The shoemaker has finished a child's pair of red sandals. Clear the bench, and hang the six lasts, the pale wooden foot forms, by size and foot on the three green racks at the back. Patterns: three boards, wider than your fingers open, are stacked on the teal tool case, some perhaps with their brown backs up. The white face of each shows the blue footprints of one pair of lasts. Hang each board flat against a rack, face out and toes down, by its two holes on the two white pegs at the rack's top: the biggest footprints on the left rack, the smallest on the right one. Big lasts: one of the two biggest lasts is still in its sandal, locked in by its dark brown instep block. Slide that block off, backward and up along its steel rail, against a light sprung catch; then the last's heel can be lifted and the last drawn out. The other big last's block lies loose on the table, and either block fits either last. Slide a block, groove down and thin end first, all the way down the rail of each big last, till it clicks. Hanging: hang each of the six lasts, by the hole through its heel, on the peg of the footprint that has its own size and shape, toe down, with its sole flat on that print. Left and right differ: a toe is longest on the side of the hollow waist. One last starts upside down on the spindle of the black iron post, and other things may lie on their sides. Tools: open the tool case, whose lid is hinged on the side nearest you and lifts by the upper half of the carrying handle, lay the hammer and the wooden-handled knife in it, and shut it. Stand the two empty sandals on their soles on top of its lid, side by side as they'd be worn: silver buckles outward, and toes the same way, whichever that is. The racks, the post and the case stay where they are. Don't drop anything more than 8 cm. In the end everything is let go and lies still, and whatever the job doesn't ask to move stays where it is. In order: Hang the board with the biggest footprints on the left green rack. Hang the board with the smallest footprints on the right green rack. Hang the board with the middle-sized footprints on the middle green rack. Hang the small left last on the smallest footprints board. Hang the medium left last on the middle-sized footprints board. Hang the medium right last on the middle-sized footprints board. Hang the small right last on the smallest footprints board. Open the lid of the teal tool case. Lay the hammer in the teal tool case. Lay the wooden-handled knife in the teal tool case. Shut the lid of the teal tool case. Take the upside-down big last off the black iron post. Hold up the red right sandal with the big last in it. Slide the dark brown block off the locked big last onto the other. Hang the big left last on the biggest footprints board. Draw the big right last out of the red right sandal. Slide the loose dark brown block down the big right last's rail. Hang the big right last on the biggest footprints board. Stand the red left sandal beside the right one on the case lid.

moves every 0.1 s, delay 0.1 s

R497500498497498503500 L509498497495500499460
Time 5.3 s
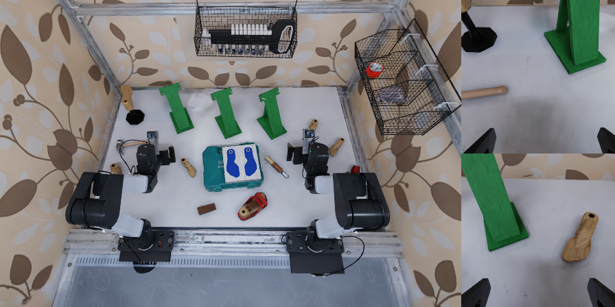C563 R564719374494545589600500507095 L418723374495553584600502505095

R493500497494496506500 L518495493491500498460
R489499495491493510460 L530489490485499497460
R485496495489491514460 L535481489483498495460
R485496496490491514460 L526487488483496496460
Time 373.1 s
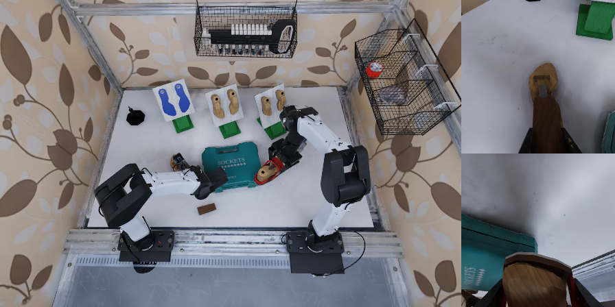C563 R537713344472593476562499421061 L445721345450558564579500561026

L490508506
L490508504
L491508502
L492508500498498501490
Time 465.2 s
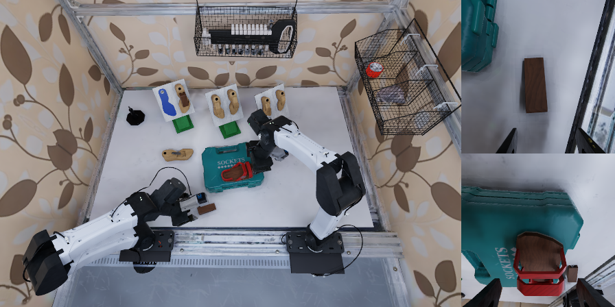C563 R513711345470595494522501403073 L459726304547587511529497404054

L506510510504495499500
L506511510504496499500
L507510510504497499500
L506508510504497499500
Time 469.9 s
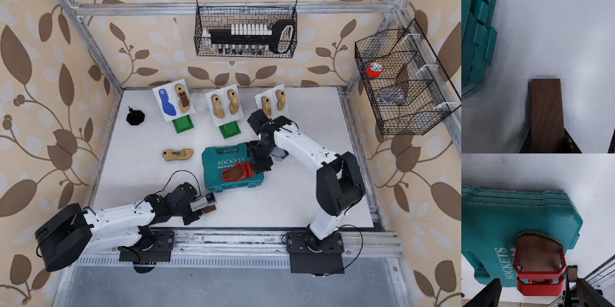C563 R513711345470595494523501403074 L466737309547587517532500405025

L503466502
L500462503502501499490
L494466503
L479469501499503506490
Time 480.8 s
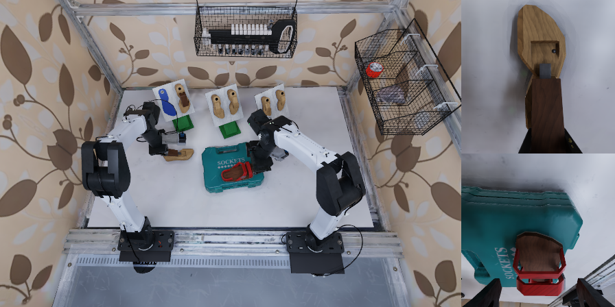C563 R513711345470595494523501403074 L425724367510599502517500401026

L506502502
L505502502
L505502501
L505502501
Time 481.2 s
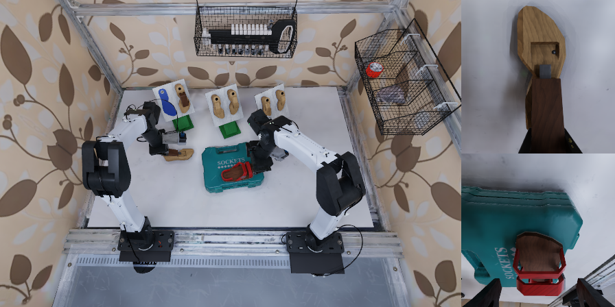C563 R513711345470595494523501403074 L425724367510599502518500402026

L505502501
L510502502
L516503503501501497490
L519505504501501497490
L519506503501502496490
L518508503500501496490
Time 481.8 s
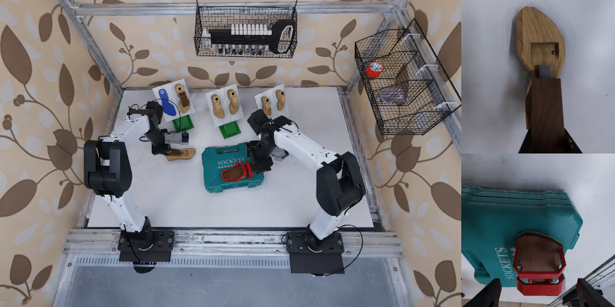C563 R513711345470595494523501403074 L428724367511599502517500401026

L518510503500501496490
L519512503499501496490
L520514503499501496490
L518515502499501496490
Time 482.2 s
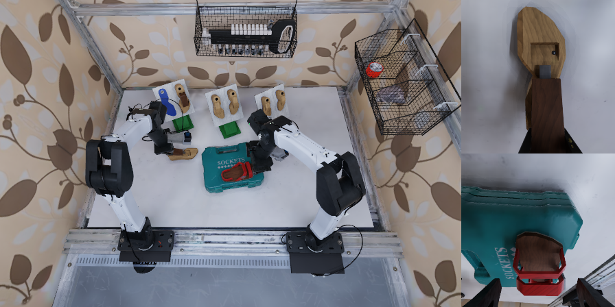C563 R513711345470595494523501403074 L430724368510599502517500401026

L518516502499501496490
L519517501499502496490
L520518501499502496490
L521519501498502495490
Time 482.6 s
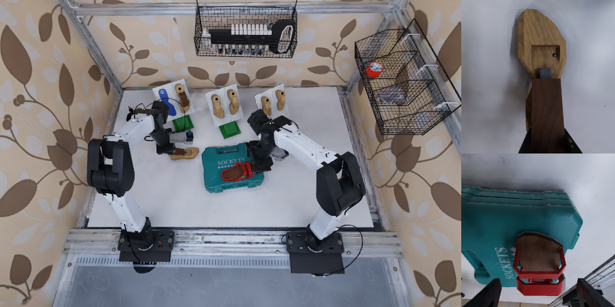C563 R513711345470595494523501403074 L432724368510599503518501402026

L519518501498502495490
L516517500498502495490
L514516500498502495490
L513516499498502495490
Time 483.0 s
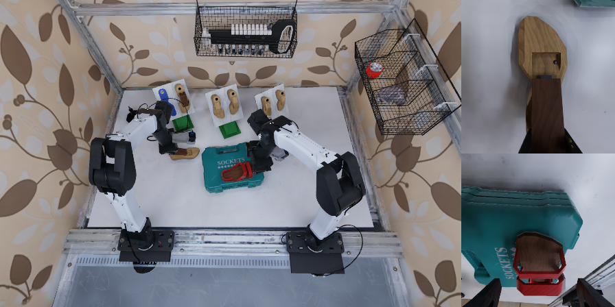C563 R513711345470595494523501403074 L434725369510599502517501402026

L513515499498502495490
L512515499498502495490
L512515499498502495490
L512515499498502495490
L508510499499502497490
L505504500499501500490
L503501500499501501490
L500498501499501502490
L499498500499501502524
L498497501500501502524
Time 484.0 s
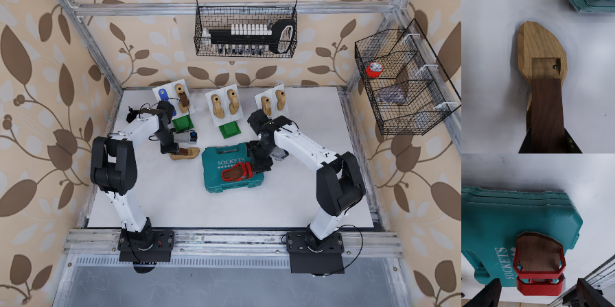C563 R513711345470595494523501403074 L435726369510599502516500401027

L497497500500500502521
L495494501
L494493501
L494493501
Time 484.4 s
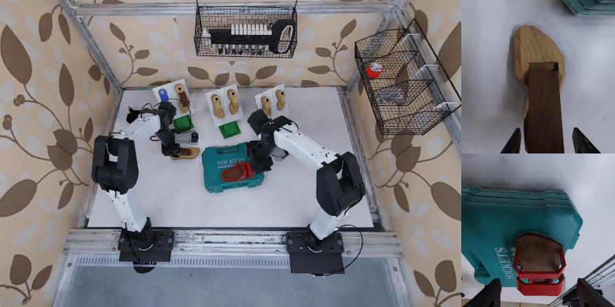C563 R513711345470595494523501403074 L436727368510599500516499401048

L491493502
L488493503
L485491502
L480488501
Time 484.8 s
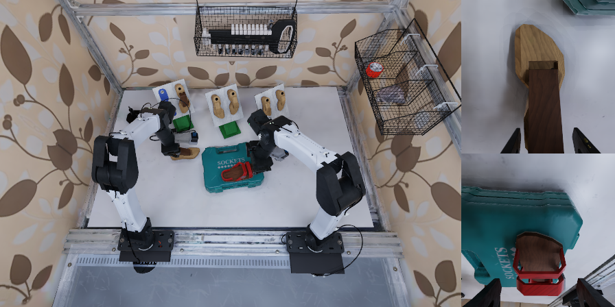C563 R513711345470595494523501403074 L435726369510600500517498401048

L479484499
L479481499503501501500
L481478498503502501500
L481476498504502501500
